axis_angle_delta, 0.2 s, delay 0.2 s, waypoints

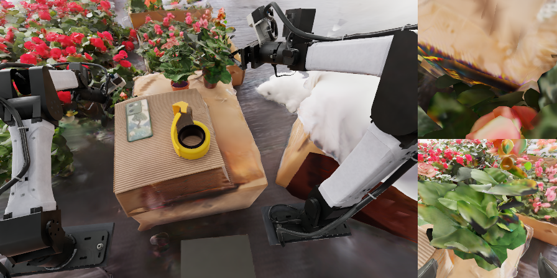R 496 -189 456, 74 56 -37, 60 -80 0, 91. L 574 269 181, 31 -70 -64, -91 -40 0, 84. Camera -77 -1 790, 57 -11 -82, -11 -99 5

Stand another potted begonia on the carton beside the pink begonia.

right position: 0.0 0.0 0.0; rotation: 0.07 0.76 -0.65 0.5; gripper: 9.2
left position: -0.3 0.0 0.0; rotation: -0.25 0.52 0.81 0.6; gripper: 7.0
